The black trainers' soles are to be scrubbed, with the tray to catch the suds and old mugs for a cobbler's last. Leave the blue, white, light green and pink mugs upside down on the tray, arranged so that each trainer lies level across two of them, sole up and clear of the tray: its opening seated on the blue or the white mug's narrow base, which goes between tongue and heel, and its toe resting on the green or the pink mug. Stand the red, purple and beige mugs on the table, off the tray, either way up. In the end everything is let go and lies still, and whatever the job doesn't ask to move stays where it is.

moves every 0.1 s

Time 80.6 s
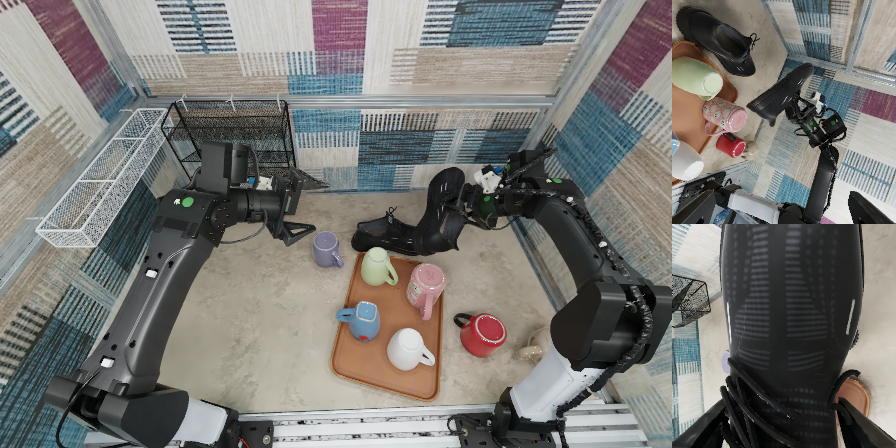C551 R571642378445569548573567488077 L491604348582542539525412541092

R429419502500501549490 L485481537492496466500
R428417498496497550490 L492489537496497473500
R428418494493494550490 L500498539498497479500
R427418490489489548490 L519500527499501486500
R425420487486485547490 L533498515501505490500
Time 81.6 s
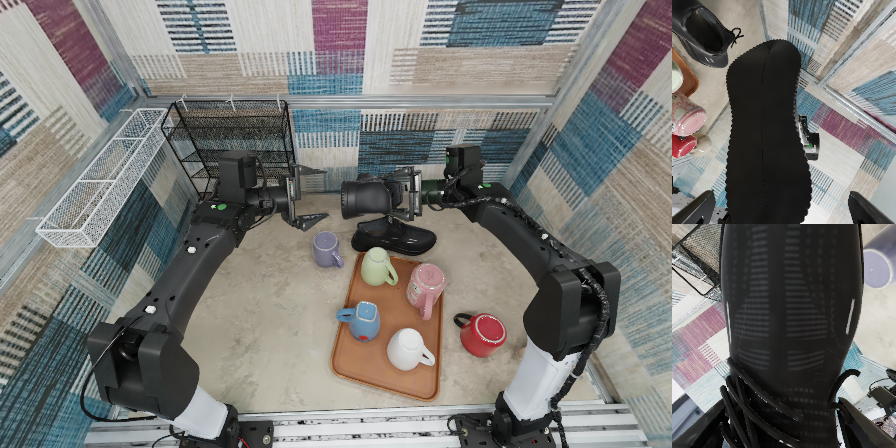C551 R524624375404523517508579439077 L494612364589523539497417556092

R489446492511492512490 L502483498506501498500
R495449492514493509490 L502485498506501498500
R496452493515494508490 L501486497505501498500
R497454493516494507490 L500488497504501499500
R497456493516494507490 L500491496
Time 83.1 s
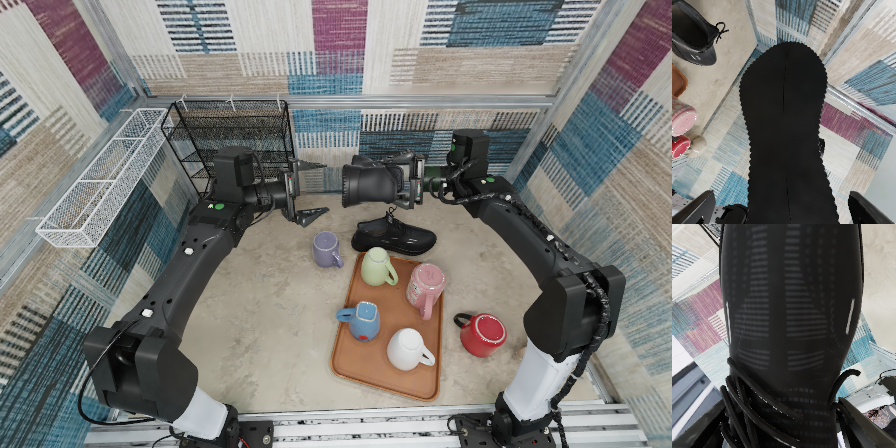C551 R521611372401512512504585448077 L494608364590520540496414551092

R500503503 L500502500
R501503503 L500502500
R501503502 L500502500
R501502502 L500502500
R501502501 L500502500
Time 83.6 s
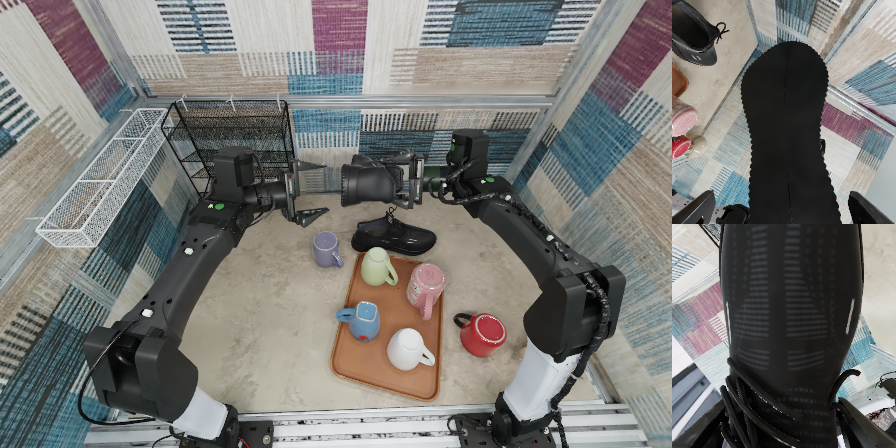C551 R521611373402513513504585448077 L494608364590520540496414551092

R500502501
R500502500
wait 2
L510502509499501498500
L521502517499502497500
L529504520499502497500
L534508521499502497500
L523510516
L511506513
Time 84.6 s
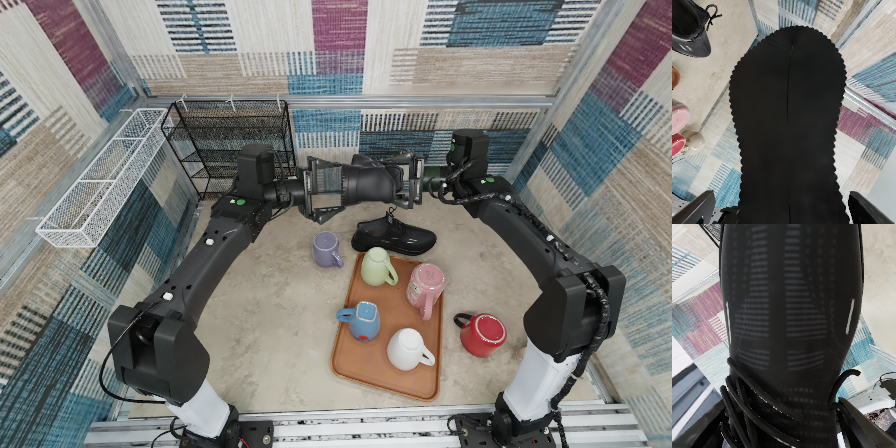C551 R521611373402513513504585448077 L504610367592518535497415552092

L503501512
L502501511
L502502510
L502502510
L501503508
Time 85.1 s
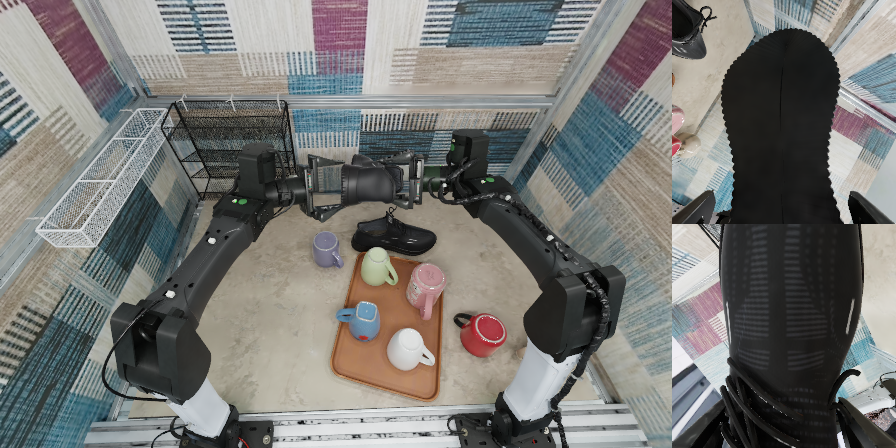C551 R521611373402513513504585448077 L504609368591517537496414551092

L501503506
L501502503
hold
hold
hold
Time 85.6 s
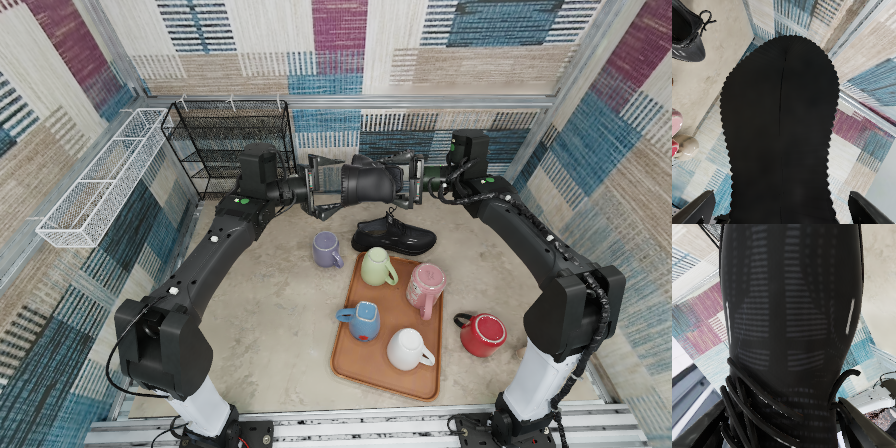C551 R521611373402513513504585448077 L504610370591517538495415552092

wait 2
L505501502
L511502504
L515503506
L516504506499499500500
L514504506
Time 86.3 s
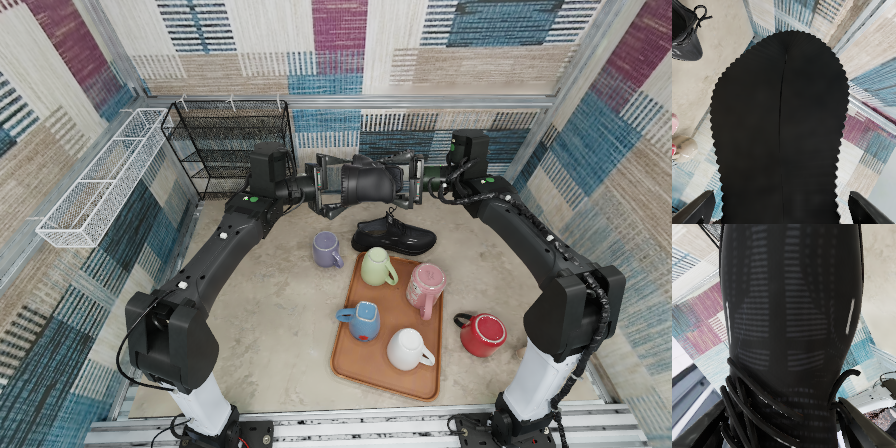C551 R521611373402513513504585448077 L509611371591517537495415552092

L513503505499499500500
L509501504
L504500502
hold
hold
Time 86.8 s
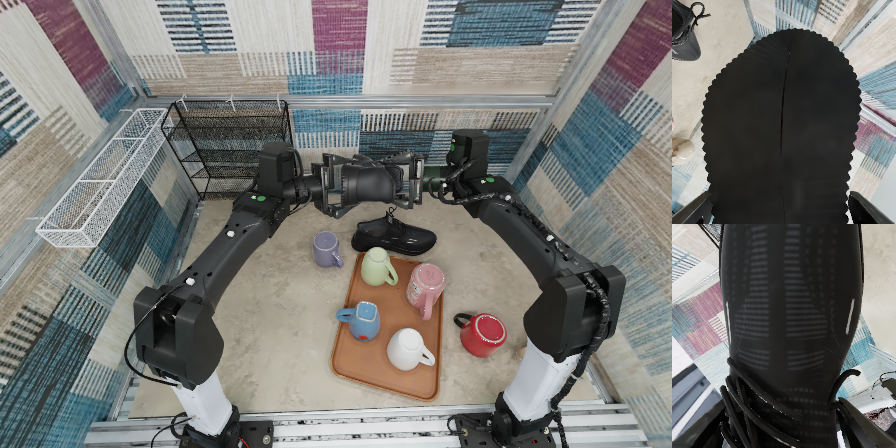C551 R521611373402513513504585448077 L512611372591518537495415553092

hold
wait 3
L500499500500500500460
L500499500500500500460
L500500500500500500460
L500499500501500500460
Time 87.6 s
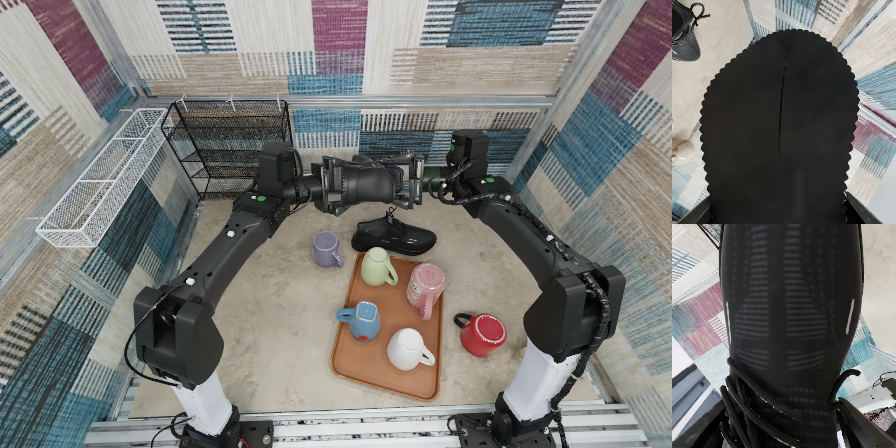C551 R521611373402513513504585448077 L512611373591518537495415553081

L500499500501500500460
hold
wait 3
R500500500500500500517
R500500500500500500517
R500500500500500500515
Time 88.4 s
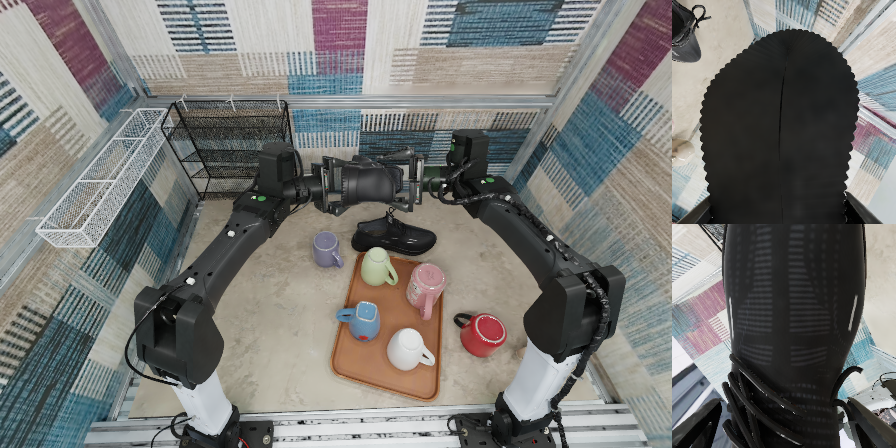C551 R521611373402513513504586448091 L512612373591518538495415553081

L500498499
L500497498
L500497498
L500497498
L501497498
L500497498
R509500498499499500500 L500497498
R518500496 L500497498
R525499494 L500497498
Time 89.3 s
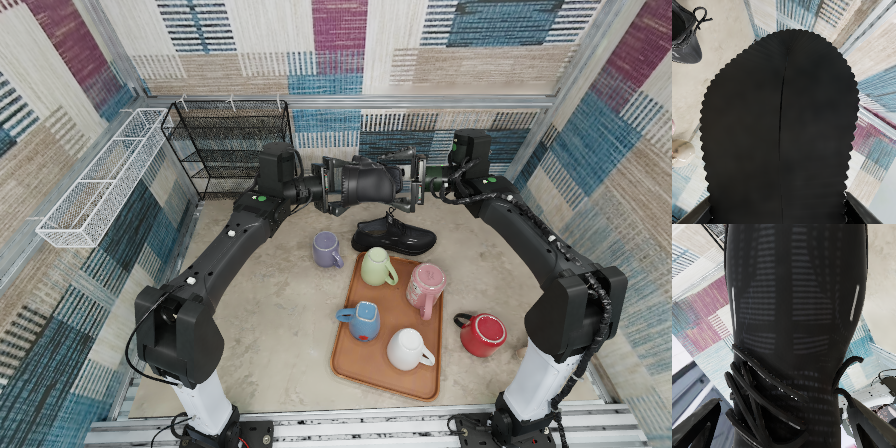C551 R523610372401512512504586449092 L512612373591518538495415553081

R530500493498499500500 L500497498
R529503493498498500500 L500497498
R526506493497498499500 L500497498
R526509493495498499500 L500497499
R527508492494498499500 L500497499
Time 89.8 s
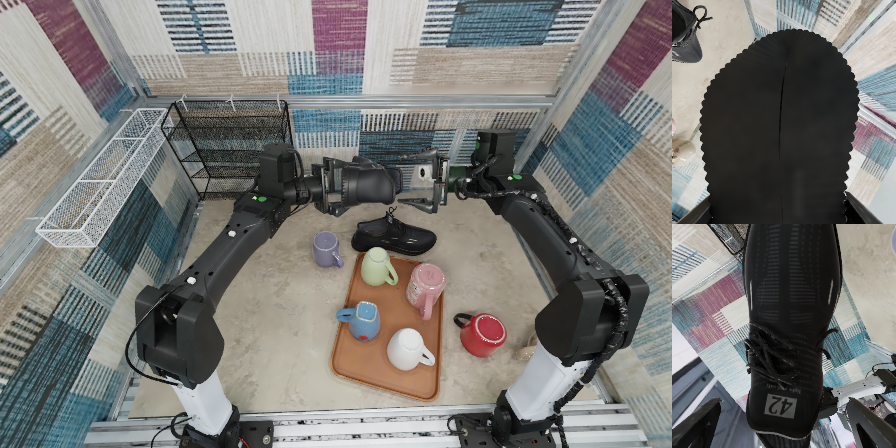C551 R535610371402512512504585448092 L512612373591518537495415553081

R541498493497503499500 L500496499
R554488495501508498500 L500497499
R565480496504513497500 L508507491499499508490
R568474496507516496500 L516517483497498517490
R556476494507514496500 L523529470498498530490
